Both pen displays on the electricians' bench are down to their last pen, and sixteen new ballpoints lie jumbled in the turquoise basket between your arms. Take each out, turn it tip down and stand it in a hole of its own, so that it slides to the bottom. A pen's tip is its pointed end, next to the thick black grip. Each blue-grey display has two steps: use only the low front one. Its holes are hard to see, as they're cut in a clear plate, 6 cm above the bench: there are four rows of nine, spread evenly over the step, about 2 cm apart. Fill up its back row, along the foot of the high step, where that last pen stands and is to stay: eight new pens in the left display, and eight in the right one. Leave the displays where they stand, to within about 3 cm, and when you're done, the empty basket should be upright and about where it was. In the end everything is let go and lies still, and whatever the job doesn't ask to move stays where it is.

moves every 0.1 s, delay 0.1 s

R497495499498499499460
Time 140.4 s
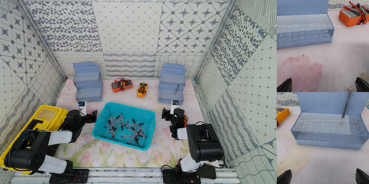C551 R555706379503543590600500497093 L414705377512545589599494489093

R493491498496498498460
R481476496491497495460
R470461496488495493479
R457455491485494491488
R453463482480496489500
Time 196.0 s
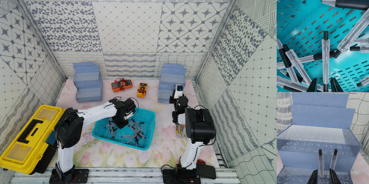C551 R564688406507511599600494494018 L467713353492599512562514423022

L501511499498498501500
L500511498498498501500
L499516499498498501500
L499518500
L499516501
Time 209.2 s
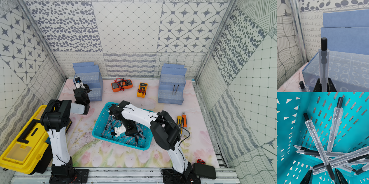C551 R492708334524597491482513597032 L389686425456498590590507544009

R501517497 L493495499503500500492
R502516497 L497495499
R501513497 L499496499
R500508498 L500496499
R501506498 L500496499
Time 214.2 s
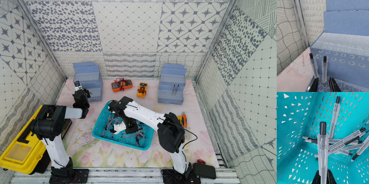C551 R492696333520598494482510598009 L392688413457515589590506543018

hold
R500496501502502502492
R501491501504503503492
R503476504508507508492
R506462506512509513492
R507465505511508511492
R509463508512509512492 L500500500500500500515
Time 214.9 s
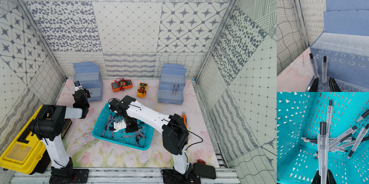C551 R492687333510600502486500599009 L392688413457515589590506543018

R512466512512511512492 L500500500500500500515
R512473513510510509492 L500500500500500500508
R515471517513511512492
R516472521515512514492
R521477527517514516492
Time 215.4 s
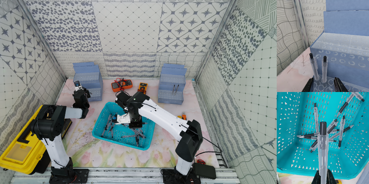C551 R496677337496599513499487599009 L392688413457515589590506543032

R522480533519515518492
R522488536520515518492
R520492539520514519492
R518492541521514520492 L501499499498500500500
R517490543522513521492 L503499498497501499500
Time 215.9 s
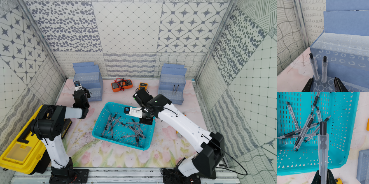C551 R508675346484593533522471593009 L392688413457515589590506543032

R515487543523512522492 L507498494492502498500
R514485544524511522492 L511495490487503496500
R514484544525511522492 L518493484484503495500
R514482544525511522492 L522495480481504494500
R515480544525511522492 L527500476479504494500
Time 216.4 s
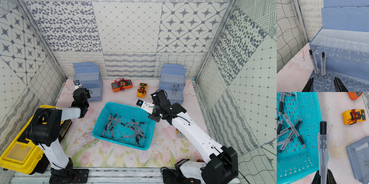C551 R519677358474579555545460579009 L396685408460527588592508539032

R516477545526512523492 L529503473477504494500
R517476544527512523492 L531505469476503494500
R517475543527512523492 L532505466476503494500
R518472543528512523492 L530506463476502494500
R519469543528512523492 L528506461475502494500
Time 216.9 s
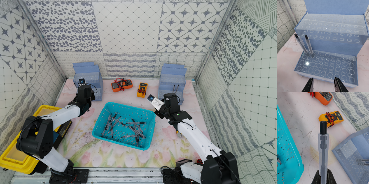C551 R528679371471560575567457561009 L410684399469550581595509530032

R520469543528512523492 L527506460475502495500
R521471542528513522492 L528506459476502495500
R523472540528513522492 L529506458476502495500
R524470539528513522492 L528505457476502495500
R527466538529514522492 L527504457476501495500
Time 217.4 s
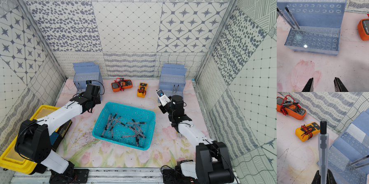C551 R537680385475536590585463538009 L424684386477571567597509523032

R527465536530514521492 L527505457476501495500
R528465533530515521492 L527508456475502496500
R530465530530515521492 L527511456474502496500
R531465526530516521492 L527514455473502497500
R531463524530517521492 L526513455473502497500
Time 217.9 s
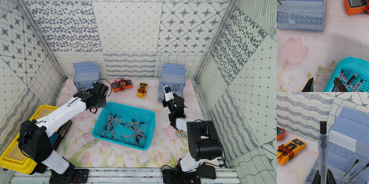C551 R545681398485512598596477518009 L437684374487586550599506516032

R529465520529516519492 L526515455473502497500
R527465517528515517492 L524515457474502498500
R522466509523511512492 L514514466479501499500
R519473506519508508492 L512513470481501499500
R517478504515506506492 L509512473482501499500
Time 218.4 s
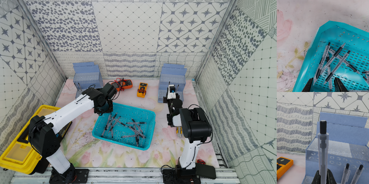C551 R551680405497493600600490502009 L447688362493596529599503511032

R516486505512505504492 L511511475483501499500
R514492505510504503492 L510511478484502499500
R512492505509504502492 L507510480485502500500
R511491504509504502492 L504508483486502500500
R510490503509503502492 L503507485487502501500
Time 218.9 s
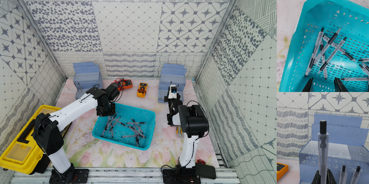C551 R553683408499490599600492500009 L452691357498599516600500509032

R510489502508503502492 L502506486488502501500
R510490503508503502492 L501506486488502501500
R509490503508503502492 L500506486488502501500
R508490503508503502492 L498505488489502502500
R508488501507503501492 L496504490491502502500
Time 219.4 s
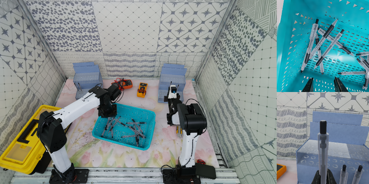C551 R554685410500489599600493500009 L454693355501600508600498508032

R508486499507503501492 L495503491493502503500
R508485498507503501492 L495502491494502503500
R508485498507503501492 L494502492494502504500
R508485498507503501492 L494502492494501504500
R507486499506502501492 L495502493495501503500
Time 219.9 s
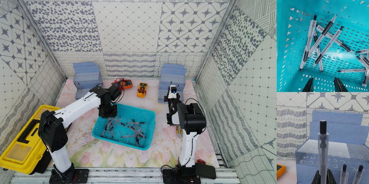C551 R554684410500487599600493499009 L454693354501600504600499507032

R505490499505502501492 L496501494496501502500
R503494499503501501492 L497500497
R501498499 L498500499
hold
R500503500
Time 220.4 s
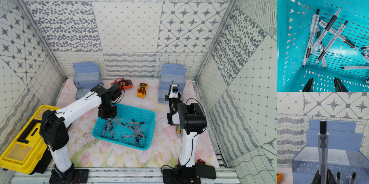C551 R556681410502481598600494497009 L453693352499600501600501506032

R500504500
R500503500
R500502500
R500502500
R500502500
hold
R500502500
hold
R499502500
R499502500
hold
R499502500
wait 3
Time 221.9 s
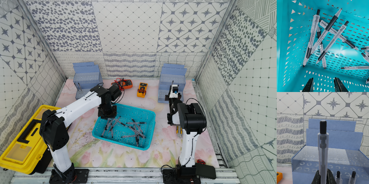C551 R556682410502482598600494497009 L453693352499600501600501506032

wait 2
R500501505498500500492 L500500500501503501494
R502501511496500500492 L500500500501505502494
R503500521491501500492 L501500501503513504500
R505498529487501500492 L502500503504519506500
R505501527487501500492 L503500505505524508500
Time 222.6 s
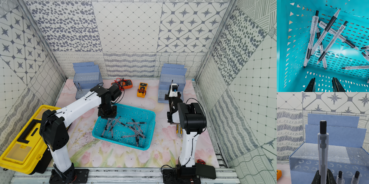C551 R556684415502490600600494497009 L453693353498600502600502499027

R505504520489501500492 L506500506506527509500
R506505510493501500492 L507499508506529509500
R507504504497501500492 L507497509507529509500
R509498502 L506497510507530509500
R509495502 L506496510507530509500
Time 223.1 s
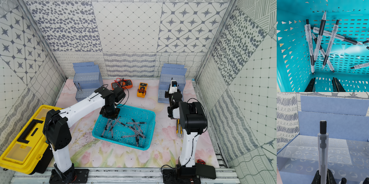C551 R559688419504501600600493496009 L455694354491599508594511467027

R506494502 L506502510507530509500
R502494502 L507508509508530509500
R500494502 L505523508507525508500
R500494502 L503537504505520507500
R499494502 L503539505505516505500
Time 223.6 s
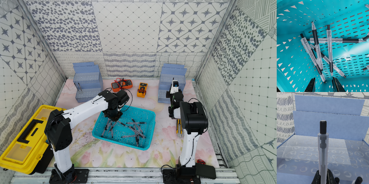C551 R560688419505501600600493495009 L456700356486598516578521441027

R500495502 L505536507506511503500
R500496501 L507534508506508501500
R501501501 L507529507505505501500
R501506500 L505524505504503500500
R501513500 L505514505504502500500
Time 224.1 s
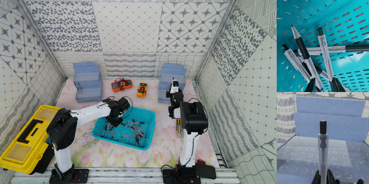C551 R560689420504501600600493496009 L456714357485597519572524435027

R500516500 L503508503503502500500
R500517500 L503503502503502501500
R500516500 L501503500
R500509500503500500514 L499503499
R499505499503500500510 L499503498
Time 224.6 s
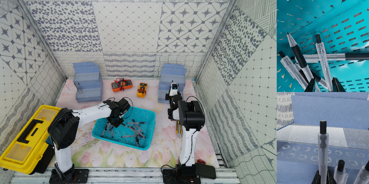C551 R560698420504503600600493496010 L457715358487597521572524435027

R500498499503500500507 L498509499
R499495499504500500500 L498514501
R499496497 L498515502
R499497494 L498512503
R499496484499500500500 L499505504
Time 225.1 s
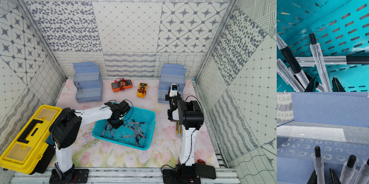C551 R560697420504500600600493496018 L457720357485597521570526433027

R499495473497500501500 L499501504
R499482465490500501500 L499500503500499499473
R498462466487500501500 L498500502500499500473
R499461475489500500500 L498499502500499500491
R499478482489500500500 L499498501500499499492
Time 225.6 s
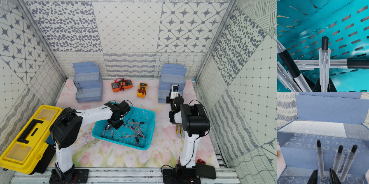C551 R560686410504507600600494496018 L457720357485596522570526433009

R499511488487500500500 L499487501500499499492
R500526491486500500500 L499476501
R500518492491500500500 L500462502
R499509494495500500500 L501453503
R500504494 L501450502
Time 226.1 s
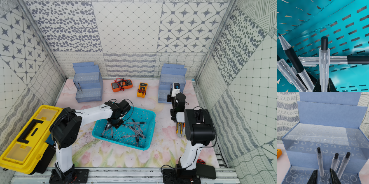C551 R560689408504518598600494497018 L457715358485596522570526433009

R500501495 L499459499
R500499495 L497465497
R500496497 L497469496
R500495499 L499469498
R500497500 L500469499
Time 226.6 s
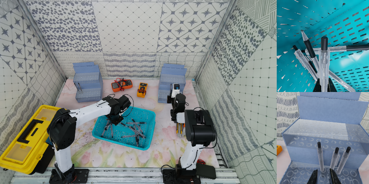C551 R560689406504519598600494497018 L457706358484596521570526433009

L500471499
L499472499
L500472500502499498492
L500474500502499497492
L500476500502499497492
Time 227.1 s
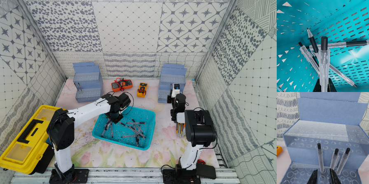C551 R560689406504519598600494497018 L457702359484596521569526433009

L499477499502499497492
L501478499502499497492
L501479500503499497492
L501481500503499497492
L500482500503499497492
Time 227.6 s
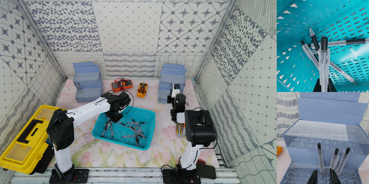C551 R560689406504519598600494497018 L457701358483596520569526433009

L501482501503499497492
L501482501503499497492
L501484501503499497492
L500490500502499498492
L500497500
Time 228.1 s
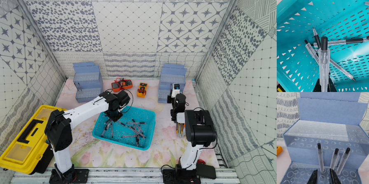C551 R560689406504519598600494497018 L457696359486596523570526434009

hold
L501502500
L501502500
L501503500
L501503500
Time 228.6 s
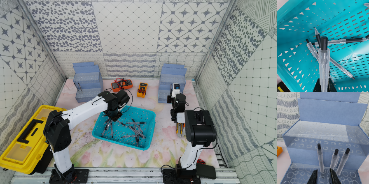C551 R560689406504519598600494497018 L457696358486596523571526434009

L501503500
L501503500
L501503500
L501502500
L501503500
L501502500
L501502500
L501502500
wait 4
R499499500500498498500 L500494501503499499492
R498498499500496496500 L498488502506498498492
R494496498499491491500 L495474505511496496492
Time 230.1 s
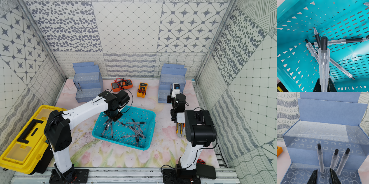C551 R559689406503519598600493498018 L457696358485596523571526435009

R491493497499488488500 L491460508516495495492
R490492496498488487500 L489457508517494495492
R486489494498487487515 L485454510519494495492
R482489493498486486515 L482456512519493496492
R482490493498486486509 L481459513518493496492
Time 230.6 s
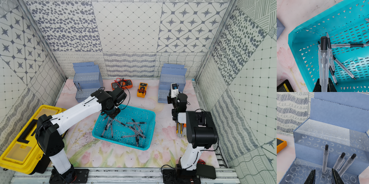C551 R556687405493521598597480511032 L455682362490592539576532444009

R477492491497484485500 L475459517520492496492
R471493489497483483500 L472460521521492495492
R472493489498485485500 L472467521519492496492
R465494487498483484500 L469472525521492495492
R459497484497481482500 L467478528524492495492
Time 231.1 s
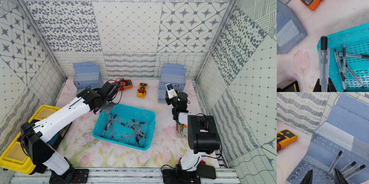C551 R549685402481525595589464527032 L448670368492582556583537458009

R453499481496480481500 L464483531526492495492
R452499479497480480500 L465482534529491494492
R465499484497485485500 L477481529525494494492
R467499485497485484500 L478481530526494494492
R465499484497484483500 L476479531527494493492
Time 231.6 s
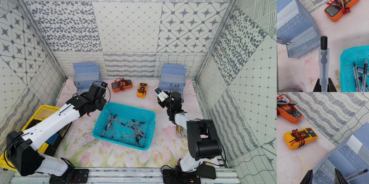C551 R533686396467534588572448547032 L436670376490568573589539475009

R471495488498487486500 L478481525523495495492
R465493486499485486500 L475478527525494494492
R464494484499485484500 L475476529528494494492
R472494487499488487500 L477479523524494495492
R468494485499486485500 L475477525526494494492
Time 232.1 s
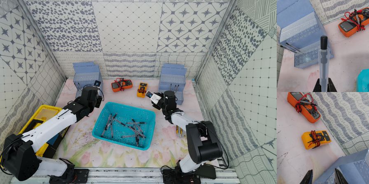C551 R519686391457543580551439560032 L427672385487552584592538491009

R468494485498486484500 L474473527529494493492
R475494488499489486500 L477476522525495494492
R470495484498487485500 L476477523526495494492
R469498482498486483500 L477477526527495494492
R475496486498489486500 L481484521522496495492
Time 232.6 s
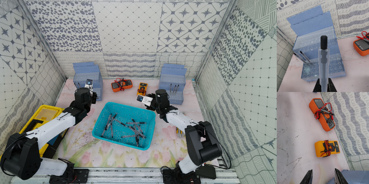C551 R508685386453552571530433568032 L418668393482531593595531508009

R470497484498487485500 L477484521523495495492
R470502483497486483500 L475479521527495495492
R477504486497489485500 L479480517524496496492
R472507484496488483500 L476482517525496496492
R471511482495487481500 L475478518527496495492
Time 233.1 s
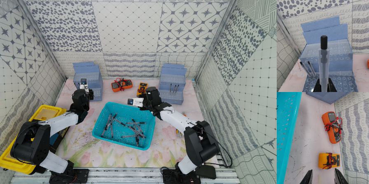C551 R495683381449558563507430571032 L409669402475514596595522522009

R477509486495489484500 L479478513524496496492
R473508482495487483500 L477484512524496496492
R473509480495486481500 L479483512526496495492
R479508485496489484500 L483484509523497496492
R475509480495487482500 L481490508518498497492
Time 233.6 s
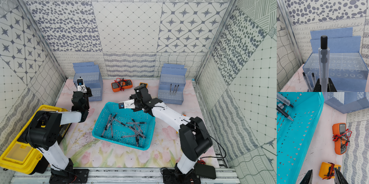C551 R482682377450568554483432571032 L401674409468498595594513532009

R474511479495486480500 L483487507517499497492
R479509484495489483500 L486485506515500498492
R476510479495487482500 L488497508512500499492
R477511477495486479500 L491505509509501500492
R483509482496489483500 L493501507508502500492
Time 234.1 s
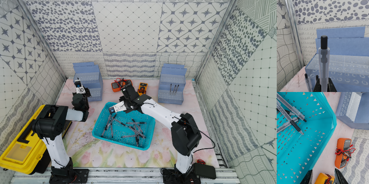C551 R470683373455577545461438568032 L397677413466490594593508535009

R482510479495487481500 L494500506507502500492
R484512478494486478500 L495493505508501500492
R479515480495483476500 L497490505508501500492
R483521477494482475500 L497492502507501500492
R495523477494486478500 L496490500506501500492
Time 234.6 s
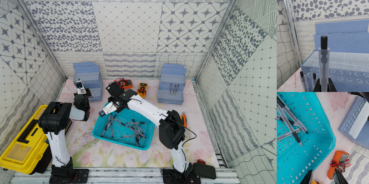C551 R456683370462585537439447559032 L396681416466489594594507534009

R503524481494487479500 L496488499506501500492
R507522484495488481500 L496488499506501500492
R505520487495489482500 L496489498505501501492
R504519486495490484500 L497489498505501501492
R505518485495490485500 L497491499504501501492
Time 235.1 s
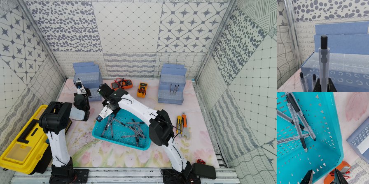C551 R453689368472591530424460551032 L396680416467487593594506534009

R507517486495491485500 L499494499
R507516487496491486500 L500498499
R506517488496491486500
R508516487496492487500
R509513487496494489500 L500502500
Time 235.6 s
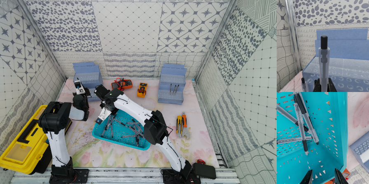C551 R452692367478594528417467544032 L395678416468483593594505533009

R510511488496495490500 L500503500
R509508489496496492500 L500503500
R507507490496497493500 L500503500
R507508490496498493500 L500503500
R507508490496498493500 L500503500
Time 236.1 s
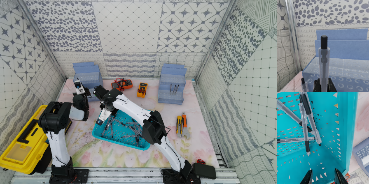C551 R452693366480594526414470542032 L395678416468483593594505533009

R507508490496498494500 L500503500
R507505492497499496500 L500503500
R505502496 L500503500
R502501499 L500502500
L500502500
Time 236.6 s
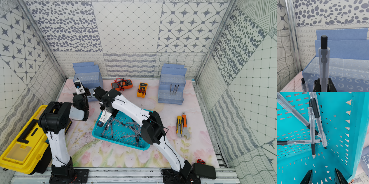C551 R454695364485596523412476542032 L395678416468484593594505533009

L500502500
hold
hold
hold
hold
